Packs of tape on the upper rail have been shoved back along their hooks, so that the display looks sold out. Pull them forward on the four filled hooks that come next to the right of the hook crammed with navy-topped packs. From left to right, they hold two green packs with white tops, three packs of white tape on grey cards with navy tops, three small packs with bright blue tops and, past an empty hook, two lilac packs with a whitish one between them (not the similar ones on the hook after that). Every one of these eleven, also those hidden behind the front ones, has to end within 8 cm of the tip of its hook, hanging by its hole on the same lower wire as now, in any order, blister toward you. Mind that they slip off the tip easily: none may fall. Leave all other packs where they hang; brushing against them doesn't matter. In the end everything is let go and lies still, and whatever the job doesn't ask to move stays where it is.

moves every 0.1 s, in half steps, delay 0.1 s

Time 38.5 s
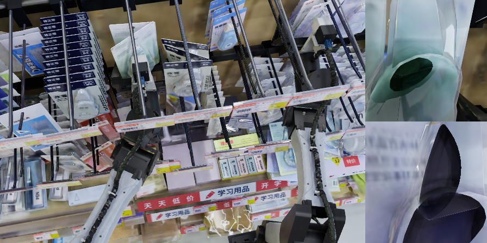C569 R567671378491467594599507512084 L475677356485483597599501516087

R500504500498500500486 L500500500500498500486
R500504500498500500486 L500500500500498500486
R500504500498500500486 L500500498500500500493
R500504500498500500493 L500500498500500500493
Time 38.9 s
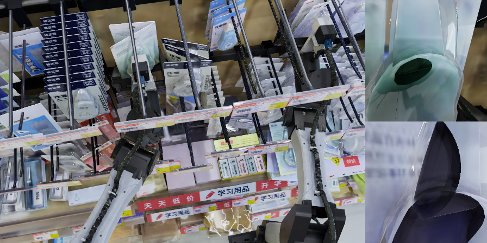C569 R567672378491467594599507512077 L475677356484483597599501516087

R500504500498500500493 L500500498500500500493
R500502500498500500493
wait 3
R501504492 L502500490
R502502484 L503500482
R505502481 L503500478
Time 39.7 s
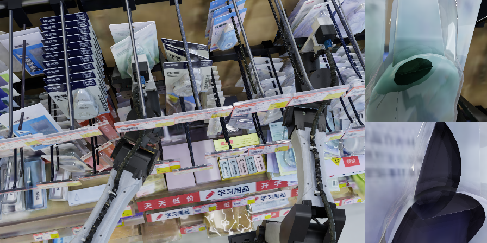C569 R567672378491468594599507512077 L475677356484483597599501516087

R505504481 L499500478
R503504478 L502500474
R504502476 L502500472
R504504476 L502500472
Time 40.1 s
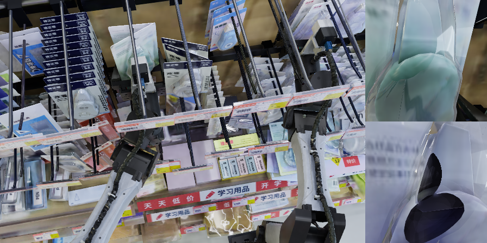C569 R567672376491468594599507512077 L475677354484483597599501517087

R505504479 L502500472
R505502481 L504500476
R504502484 L503500478
R504502488 L503500482
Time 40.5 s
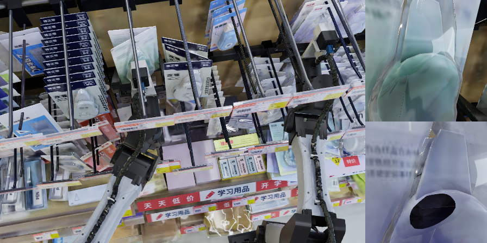C569 R567672375492468595599507511077 L475677352483483597599500517087

R503502490 L502502484
R502502490 L502500486
R502502490 L502500486
R503502490 L502500486
R502502490 L502500486
R503502490 L502500486
R503502490 L502500488
